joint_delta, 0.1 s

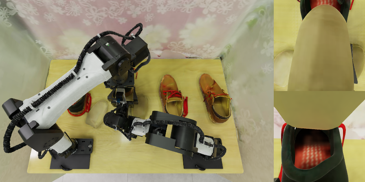R joints 75 130 59 50 79 17, 270 58 70, 99 -8 -7, -7 -100 7, 94. L joints -48 108 110 -90 -8 -50, 255 66 196, 12 8 -99, 5 -100 -7, 54. Camera 55 0 720, 30 0 -95, 0 -100 0

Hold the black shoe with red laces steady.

R489511491569464485500 L500502505496504500461
